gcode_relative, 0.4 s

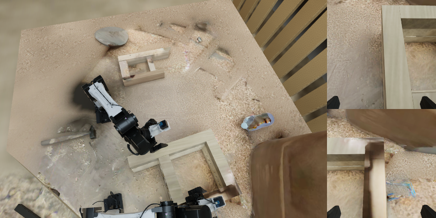R 416 -356 261, 73 2 -69, 7 -100 4, 93. L 302 -33 249, 74 2 -67, 6 -100 3, 94. Camera 242 -306 1106, 10 43 -90, 97 -23 0

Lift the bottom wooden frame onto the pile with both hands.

T1 G91 G1 X3.6 Y-0.3 Z11.4 A-0.1 B-1.3 C-0.1 S94.5
T2 G91 G1 X-17.0 Y20.8 Z6.2 A0.0 B-0.1 C-0.1 S94.6
